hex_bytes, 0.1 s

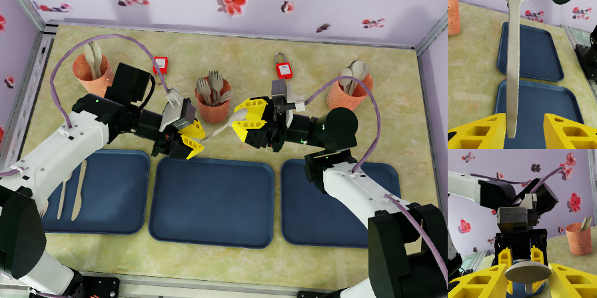R 38 615 289, -99 -9 15, 12 26 96, 31. L -45 690 270, 91 38 -17, -8 -24 -97, 29. Camera 879, 1 94 34, 100 -1 0

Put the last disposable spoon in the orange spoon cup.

80388677C7697D4807FFF7E480A75D8057E77E1AFD
